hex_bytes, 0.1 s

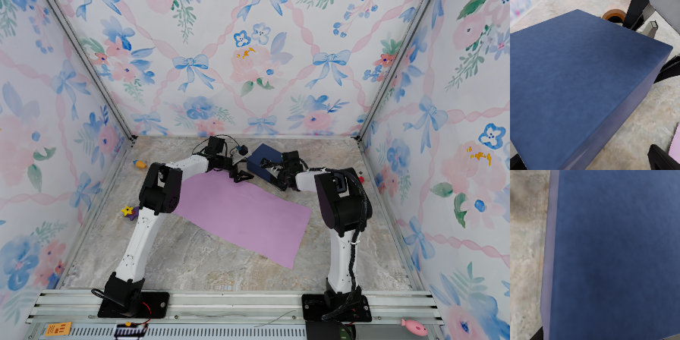R 100 795 606, -26 73 63, 55 -43 72, 57. L -18 791 643, 90 43 11, 12 0 -99, 92. Camera 822, 0 78 62, 100 -1 0

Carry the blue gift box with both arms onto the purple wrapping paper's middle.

89780F74B80C80B80361584C8467BE7EF7F97F0000
